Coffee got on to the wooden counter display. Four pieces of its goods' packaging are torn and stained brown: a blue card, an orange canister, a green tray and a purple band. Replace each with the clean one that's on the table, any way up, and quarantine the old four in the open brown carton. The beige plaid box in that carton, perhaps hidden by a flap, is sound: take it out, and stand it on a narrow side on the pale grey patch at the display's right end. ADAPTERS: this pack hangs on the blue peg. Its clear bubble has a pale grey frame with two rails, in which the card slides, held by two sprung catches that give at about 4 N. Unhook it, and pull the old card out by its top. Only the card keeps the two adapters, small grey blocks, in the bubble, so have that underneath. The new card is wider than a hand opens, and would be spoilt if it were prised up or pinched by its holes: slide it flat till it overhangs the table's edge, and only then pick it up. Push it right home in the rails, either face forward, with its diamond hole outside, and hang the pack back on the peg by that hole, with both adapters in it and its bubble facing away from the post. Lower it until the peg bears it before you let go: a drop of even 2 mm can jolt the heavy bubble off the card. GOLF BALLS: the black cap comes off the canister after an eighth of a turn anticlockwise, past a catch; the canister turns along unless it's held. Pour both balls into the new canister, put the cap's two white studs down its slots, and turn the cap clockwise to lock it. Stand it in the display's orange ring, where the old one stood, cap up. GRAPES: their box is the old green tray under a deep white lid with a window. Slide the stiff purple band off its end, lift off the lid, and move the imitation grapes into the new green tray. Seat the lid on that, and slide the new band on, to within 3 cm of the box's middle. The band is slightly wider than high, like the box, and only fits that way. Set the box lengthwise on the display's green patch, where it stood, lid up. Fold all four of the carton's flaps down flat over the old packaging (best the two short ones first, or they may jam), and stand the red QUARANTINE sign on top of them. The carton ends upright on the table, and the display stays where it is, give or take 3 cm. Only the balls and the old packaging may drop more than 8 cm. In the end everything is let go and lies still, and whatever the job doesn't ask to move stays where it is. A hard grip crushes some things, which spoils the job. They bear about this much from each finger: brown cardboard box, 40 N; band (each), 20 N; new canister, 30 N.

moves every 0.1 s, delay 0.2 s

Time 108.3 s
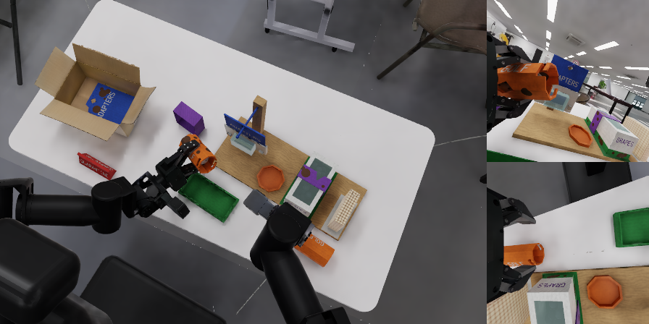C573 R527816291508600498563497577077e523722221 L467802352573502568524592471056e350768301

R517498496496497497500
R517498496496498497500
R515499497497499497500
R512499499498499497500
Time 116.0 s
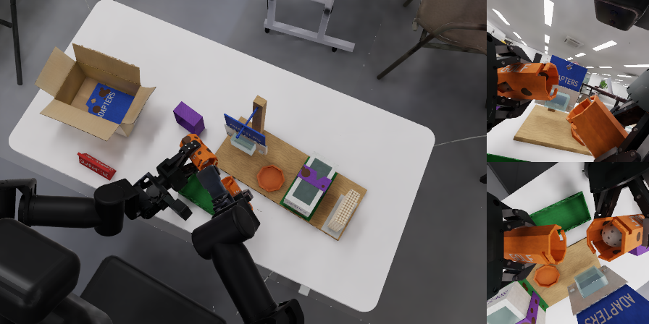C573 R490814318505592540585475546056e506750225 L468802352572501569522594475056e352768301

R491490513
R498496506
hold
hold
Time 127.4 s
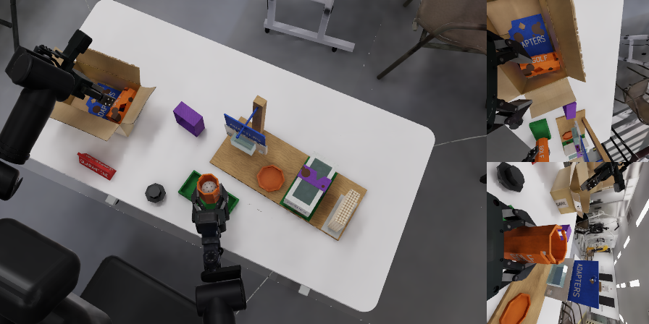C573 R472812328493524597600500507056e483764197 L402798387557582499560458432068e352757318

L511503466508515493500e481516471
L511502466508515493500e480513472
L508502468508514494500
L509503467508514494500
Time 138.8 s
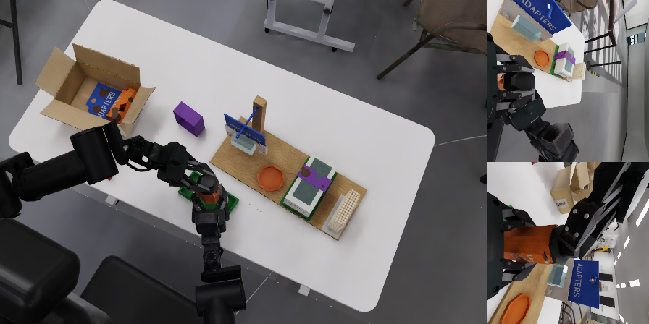C573 R472812328493524597600500507056e483764197 L474790324576557470463501407034e355763311

L500501500501517500490
L500501500500518501490
L501501500500518501490
L501500501500510500490
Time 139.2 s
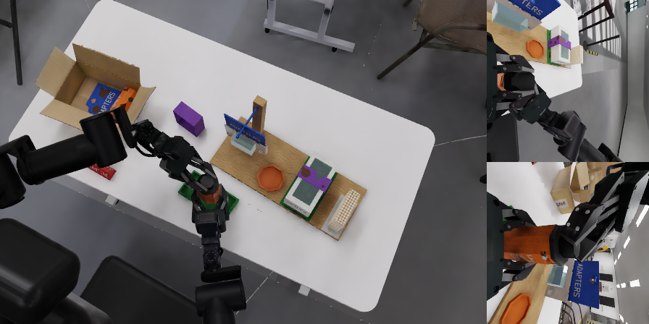C573 R472812328493524597600500507056e483764197 L473790324566557452440501420034e358758318

hold
hold
hold
R499500500500499500506 L500501500501500501540
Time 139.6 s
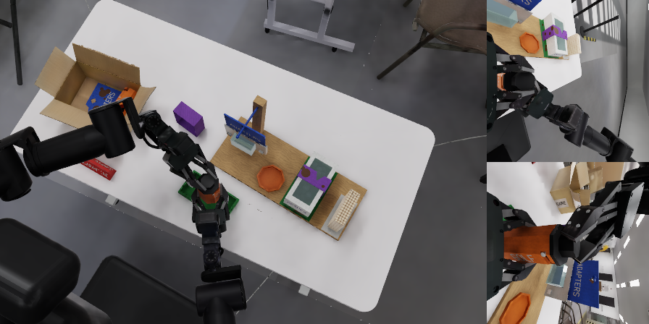C573 R473812328494524597600500507056e483764197 L474790324562557446434501425034e362755321

L500501500501500501540
L501499500500500500540
L500499500500500499536
L491491508500500500523
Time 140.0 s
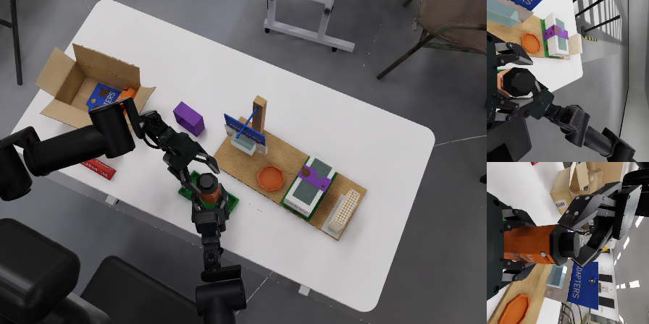C573 R472812328493524597600500508056e483764197 L474790324561558446434501425074e361755321

L482484515500500500512
R516502504500507500500 L482496518501498501500
R530504508500514500500 L484514514502497503500
R525503508500512501500 L488516507502498503500
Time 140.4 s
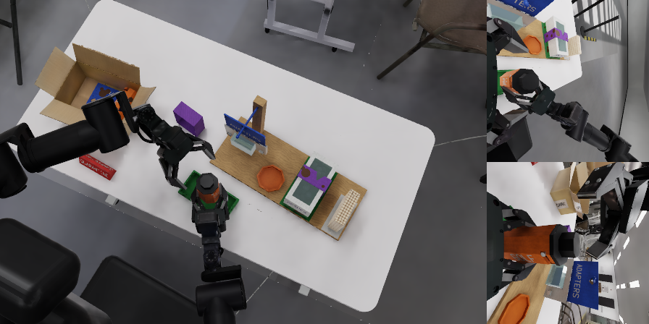C573 R473812328494524597600499506056e483764197 L470787327561558446434501425097e359754322

R522503508500510501500 L493524502502497502500
R527503509500512500500 L498532499502497503500
R528503509500512500500 L497538496501497504500
R527503509500512500500 L499536496501497503500
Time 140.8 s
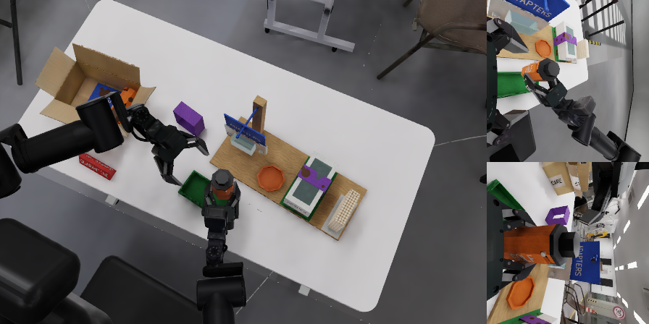C573 R484813331511524596599500488056e480766200 L466794331562562451437501422097e356755322

R528503509500513500500 L497538496501497504500
R527503509500512500500 L498536496502498504500
R527503509500512500500 L498535496502498503500
R528503509500513500500 L498536496502497503500
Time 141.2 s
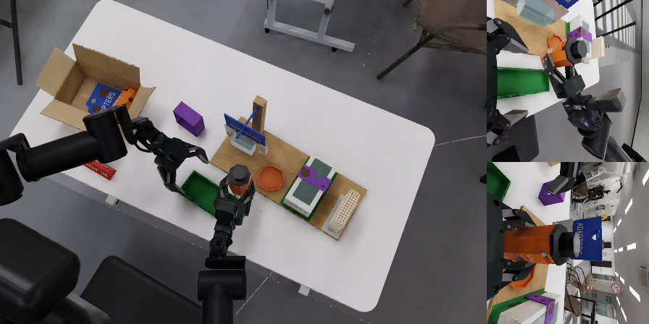C573 R497814335531524592595500469056e477768206 L465811330561566456441501419097e357758318

R527502510500512501500 L497537496501497504500
R528502510500512501500 L499521496
R529502509500513500500 L500507498
R524502509500511500500
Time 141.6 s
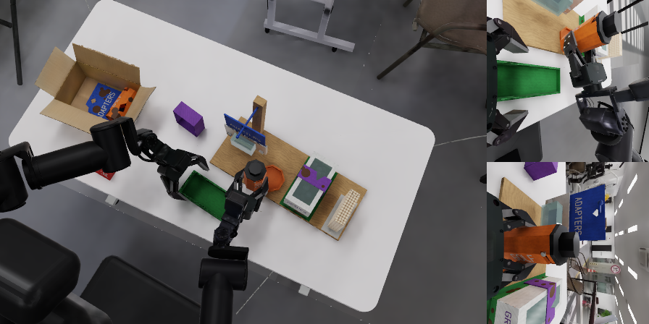C573 R507815338545524586589500454056e474770212 L465823329560569459444500417097e359760315

R514501507501506500500
R510504504501504500500
R509509502500504500500e505498513
R509509503499504500500e507497514
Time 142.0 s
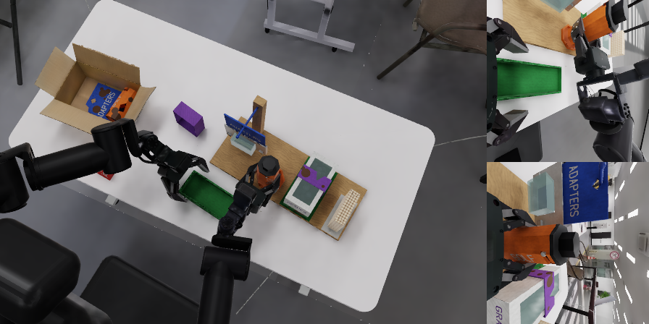C573 R516816341556524580582500442056e473770220 L465824329559570459444500417097e359760315

R506507504499502499500
R503503502
R499505501
R499507501
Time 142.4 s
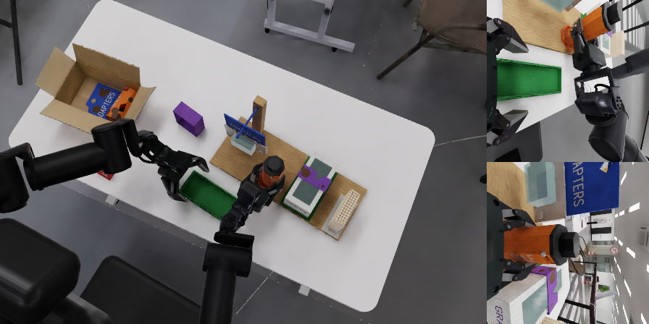C573 R519819341559524577579500439056e474769223 L465824329559570459444500417097e359760315

R499509501e505498507
R499508500e506497507
R500505501
R500503500
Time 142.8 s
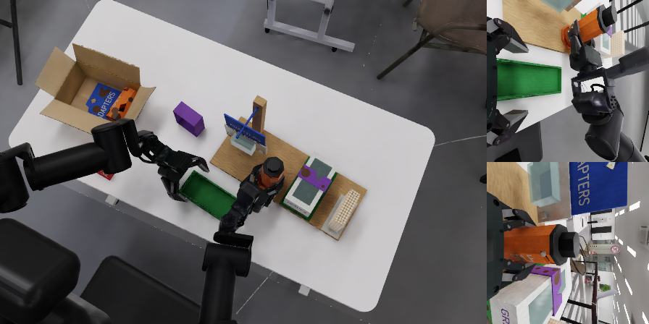C573 R519821342559524577579500439056e474769225 L465824329559570459444500417097e359760315

hold
hold
hold
hold
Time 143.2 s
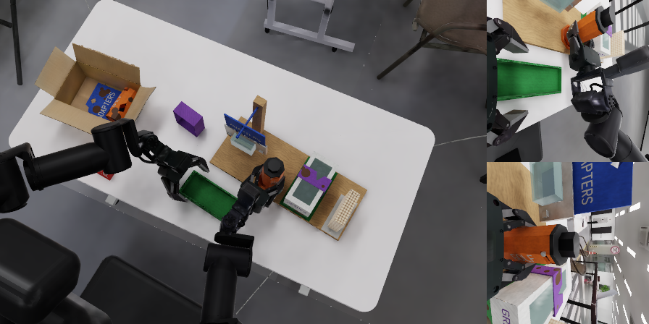C573 R519822341560524577579499439056e475769226 L465824329559570459444500417097e360760315

R499501500500500500514 L508509496
R499501500500500500509 L515519492
R499501500500500500506 L516519489
L513515492
R491498488 L511513493
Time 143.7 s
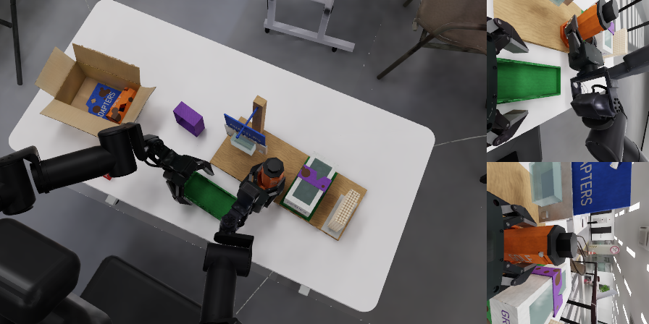C573 R519822342559523577579500439065e475769226 L468828327559570460444500417097e364761314

R483494477e508500470 L510512493
R478495469e509500463 L506507495
R477495469 L502502499
R483497478 Le498497506
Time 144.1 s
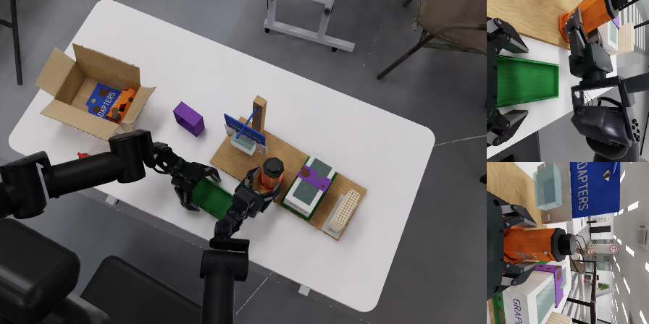C573 R514819335560523577579500438065e476769218 L473834323559570459444500417097e370761312

R497502475499499501500 Le497496507
R508504469499498501500 L498501501
R511505470
R516507474499498500500
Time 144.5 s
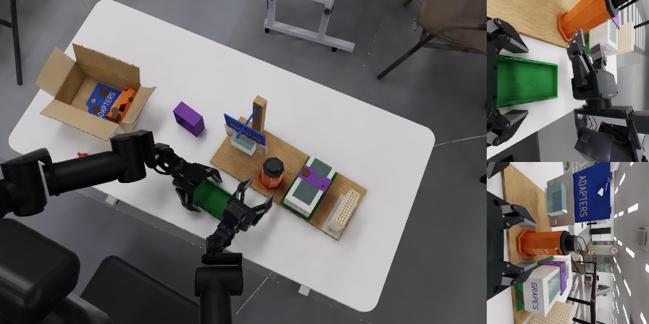C573 R510819327558524578580500440065e478768209 L473834324559570460444500417097e371760313

R521508475
R526510473499498500500
R516508482
R514506485
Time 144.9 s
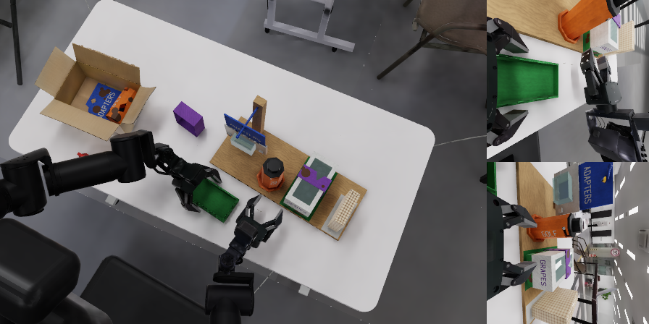C573 R517821317555524580582501443065e482765201 L473834324559570459444500417097e371760313

R513505486499499500500 Le498496506
R514507485 Le498496506
R512505487e499499493
R509504490499499500500
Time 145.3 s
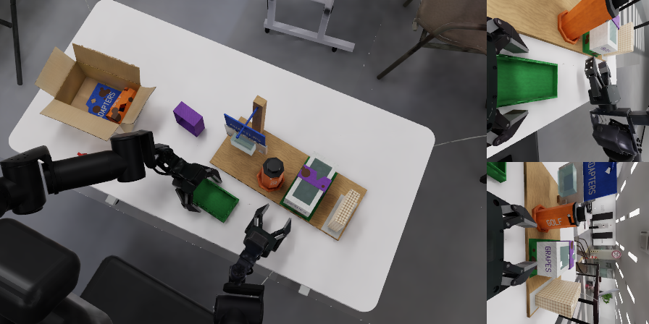C573 R522823311554525581583500444065e484764197 L473834324560569459444500417097e371759314

R507504491
R507504492
R507503492
R507503492
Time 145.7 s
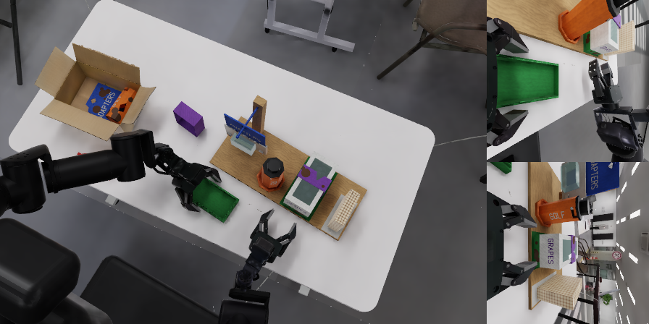C573 R525824308553525581584500446065e484763196 L473834324559570459444500417097e371759314

R507503492
R504503494
R503502497 Le498497505
R502501498 Le498497504
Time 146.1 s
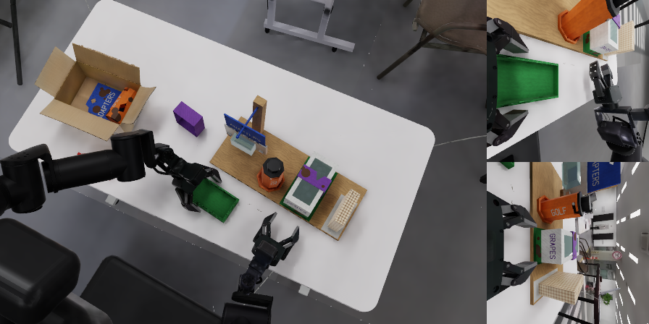C573 R527825306553525581584500446065e485763195 L473834324559570459444500417097e371759315

R501500498
hold
hold
hold
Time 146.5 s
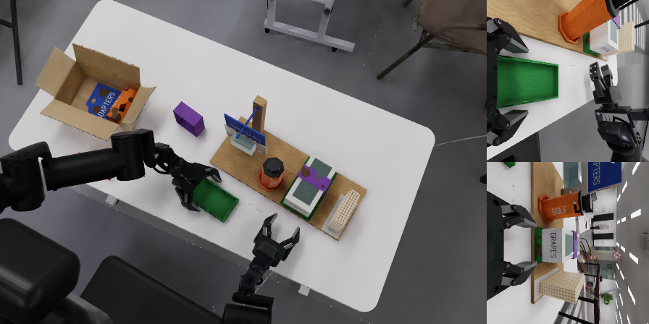C573 R527825306553526581584500445065e485763195 L473834324559570460444500417097e371758315

hold
hold
hold
R508504511500499500530 L500500501500499500460
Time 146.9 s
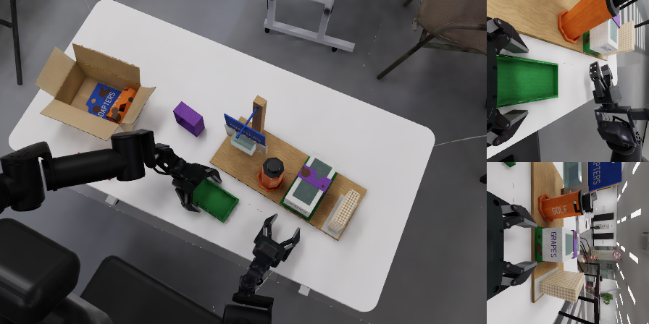C573 R527825305553526581584500445065e485763195 L473834324559570459444500417097e371758315

R514507520500499500530 L500500501500499500460
R515504521501501500520 L500500500500500500460
R511503518500501500505 L500500499500500500460
R509504515 L500500499500500500460
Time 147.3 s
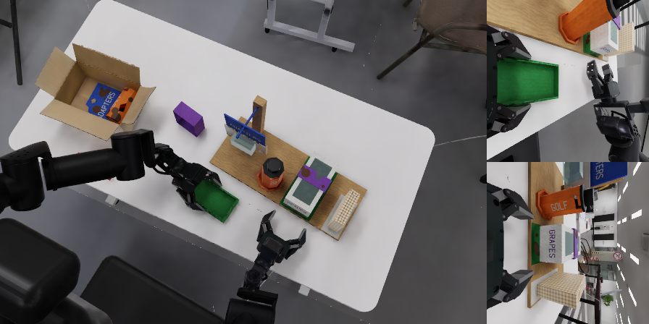C573 R531827309552526581584500446092e485764199 L473834324559570460444500417081e370758315

R508502514 L500500499500500500460
R505502510
R504502509
R503502508
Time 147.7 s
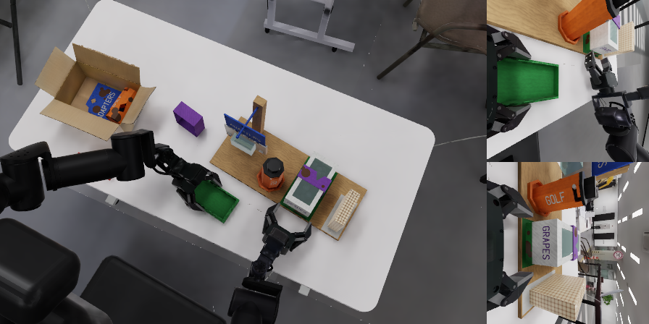C573 R534828315553526581584499445095e484765206 L473834324559570460444500417081e370758315

R503501508
R503501508 Le500496505
R503502508 Le500496506
R502501507
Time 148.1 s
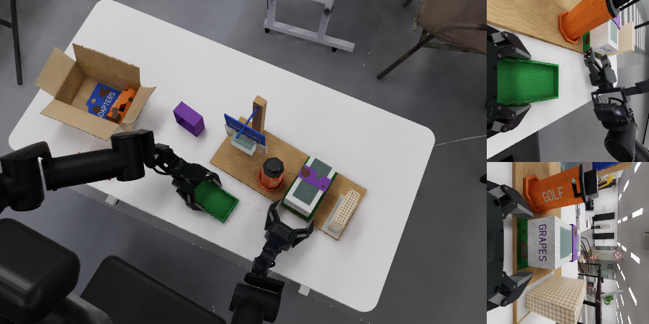C573 R536829317553526581584499445095e484766209 L473834324560569460444500417081e370758316

R501500504
R499500502
hold
hold
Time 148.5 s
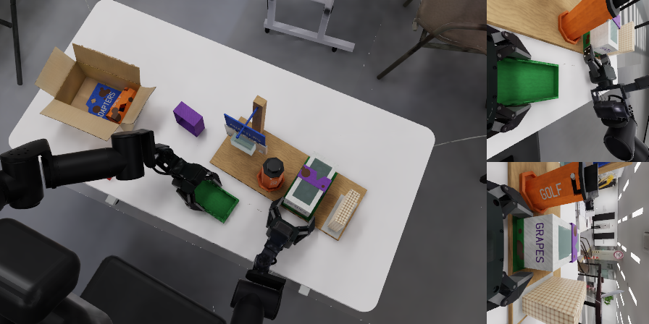C573 R537830319553526581584500445095e484766212 L473834324559570460444500417081e370757317

hold
hold
hold
R500500501501500500460 L500494499500502500490
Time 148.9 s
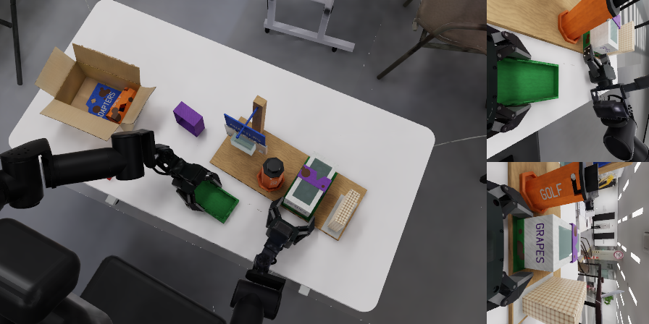C573 R537830319553526581584500445095e484766212 L473834324559570460444500417081e370757317

R500500500500500500460 L500488498500504500490
R500500500500500500460 L499490493500509499490
R500500500500499500460 L498496489500513499490
R501500499500500500460 L499501493501508501490
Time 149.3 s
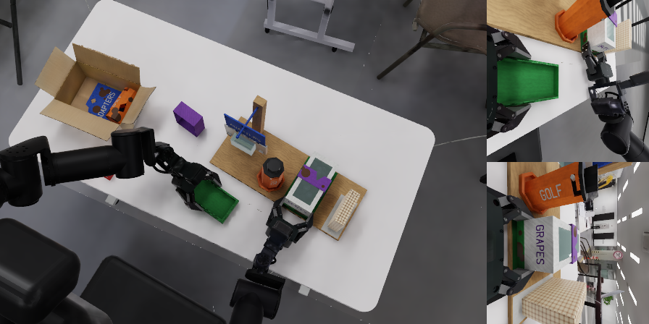C573 R537830319553526581584500445081e484766212 L473831323558569457440500420081e370756318

R501500499500500500460 L501501494501507501490
L499502492500510500490
L500502493500509500490
L500505497500505500490
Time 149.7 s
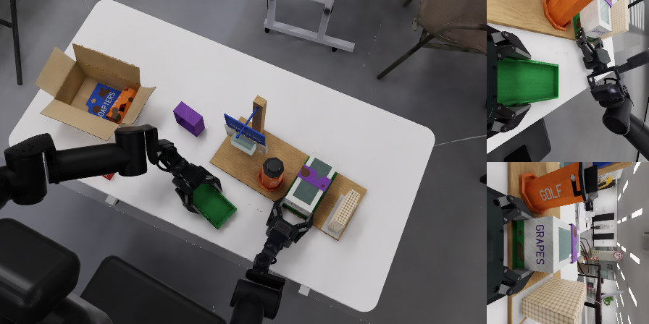C573 R537830319553526581584500446081e484766212 L472831319551570449429500429081e374755318

L501506498
L500508499
L500505499
L500502499
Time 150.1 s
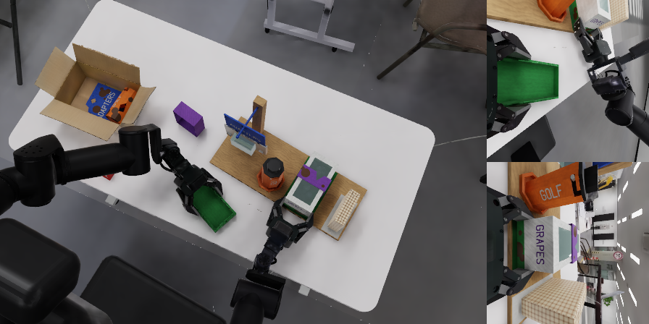C573 R537830319552526581584500446081e484766212 L472833318548569446425500434081e379754317

hold
hold
hold
R498489497 L500500499500500501523
R496479494 L500500499500500501523
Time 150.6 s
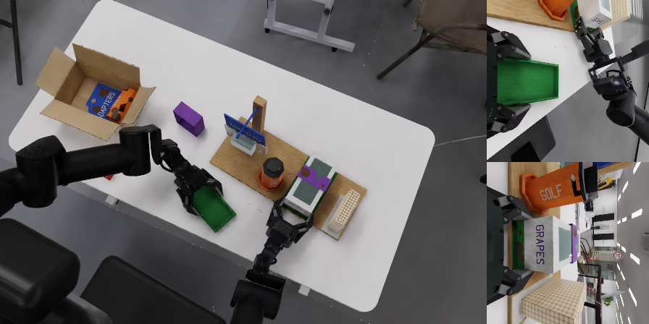C573 R537830319552526581584500446081e484766211 L472834318548569446425500434081e380754316

R488481485501498500490 L500500499500500500519
R481489475 L500500500500500500506
R478495469499498500490
R484496480
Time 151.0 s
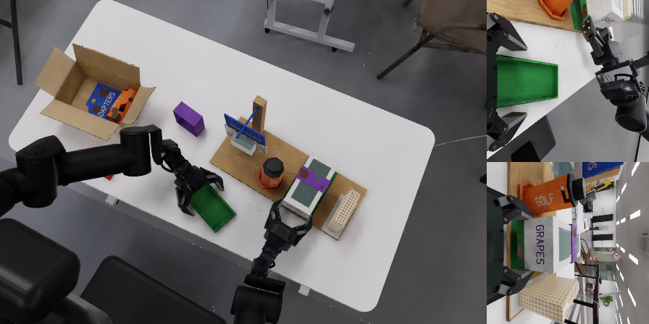C573 R534823315552525582584500447081e487763203 L472834318548570446425500434103e380754316

R485496480500498500490 L495493505
R481493475501498500490 L490486511
R479495470500497500490 L489483514
R485497480 L494488510
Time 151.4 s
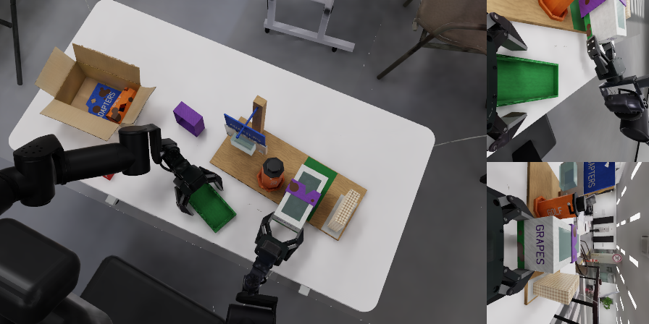C573 R527821305550526583586500449081e487760192 L471832319547570446425500434103e378754318

R483496482500497500490e496493481 L494483506501503499500
R477493480500495500490e496490477 L491475505500505500500
R474495474500494500490 L490470507500505500500
R483496483500496500490 L494480506501503499500e489490512
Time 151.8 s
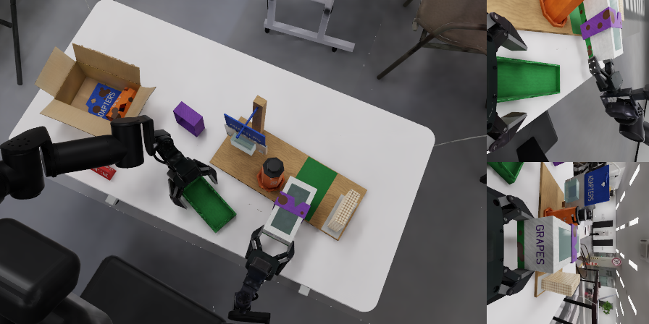C573 R519820296546526585588500453081e487756183 L467826322546570445423500436103e371752322

R480499490499493500490 L495477501501506499500e492489512
R472497493500488500490 L492470497501510500500
R468498491500487500490 L494463497501510500500
R472499495500487500490 L494464497501510500500
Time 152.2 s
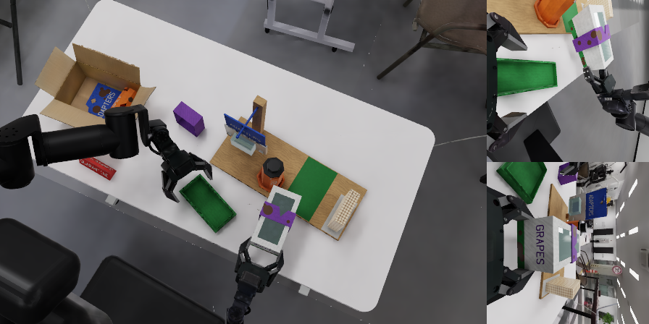C573 R510818290537526589592500462081e487752177 L463816323541570441418500443103e367748327

R474500501500487501490 L494464496501511500500
R476499503500488500490 L493464497501510500500
R473499508501484499490 L497478499501505499500
R469500512501481500490 L500493501
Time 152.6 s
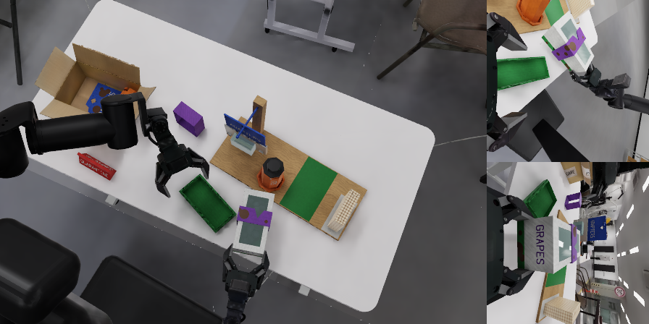C573 R498819288519527594598500480081e489749175 L460801321530571436410500456103e365743331

R471501514500481500490
R471501515500481499490
R485500510501490499490e499505506
R487500509501491499490e498506506
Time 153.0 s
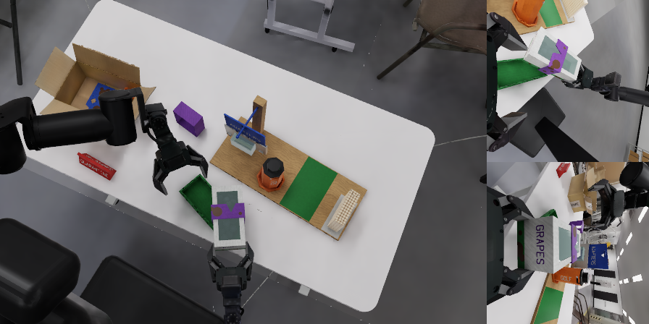C573 R485819292492526596600501508081e492750178 L459798321529571436409501459103e364741332

R481501509500488500490
R483500511500489500490
R491499508501494500490
R492499506501495500490
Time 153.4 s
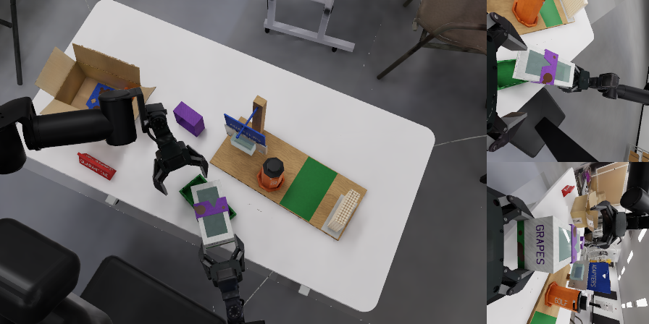C573 R477820295476527593597500524081e492752181 L460798321529571436409501459103e364741332

R490500506501494500490
R490499507501495500490
R492499506500496500490
R493499505500496500490
